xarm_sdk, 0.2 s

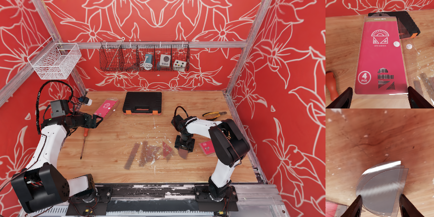R 227 -172 17, -3 -2 -100, -29 -96 2, 55. L 316 309 207, 68 -35 -64, -33 -93 15, 80. Camera -197 -51 848, 67 0 -74, -1 -100 0
right.set_servo_cartesian([226.5, -171.6, 17.4, 178.6, 1.2, -17.0])
right.set_gripper_position(503)
left.set_servo_cartesian([315.7, 309.0, 206.6, 166.7, -48.6, -9.5])
left.set_gripper_position(726)

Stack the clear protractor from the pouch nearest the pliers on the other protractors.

right.set_servo_cartesian([232.1, -167.9, 16.5, 179.9, 0.5, -17.5])
right.set_gripper_position(463)
left.set_servo_cartesian([315.7, 309.0, 206.6, 166.7, -48.5, -9.5])
left.set_gripper_position(353)
